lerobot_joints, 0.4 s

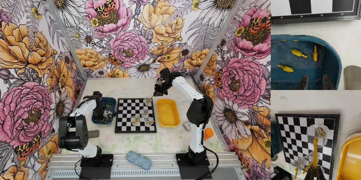R joints 19 120 114 -69 -23 23, 414 -92 168, 9 44 -89, 0 -90 -44, 6. L joints 1 90 59 -60 7 95, 260 291 79, 0 -12 -99, -100 6 -1, 24. Camera -126 68 879, 64 -1 -77, -1 -100 1
{"right_j1.pos": 19.1, "right_j2.pos": 120.0, "right_j3.pos": 114.0, "right_j4.pos": -69.1, "right_j5.pos": -23.2, "right_j6.pos": 23.1, "right_grip.pos": 6, "left_j1.pos": 1.3, "left_j2.pos": 89.9, "left_j3.pos": 59.2, "left_j4.pos": -59.5, "left_j5.pos": 6.7, "left_j6.pos": 94.7, "left_grip.pos": 26}

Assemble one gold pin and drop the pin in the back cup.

{"right_j1.pos": 19.3, "right_j2.pos": 118.9, "right_j3.pos": 107.2, "right_j4.pos": -62.4, "right_j5.pos": -23.1, "right_j6.pos": 23.7, "right_grip.pos": 0, "left_j1.pos": 1.3, "left_j2.pos": 89.9, "left_j3.pos": 59.2, "left_j4.pos": -59.5, "left_j5.pos": 6.7, "left_j6.pos": 94.7, "left_grip.pos": 26}
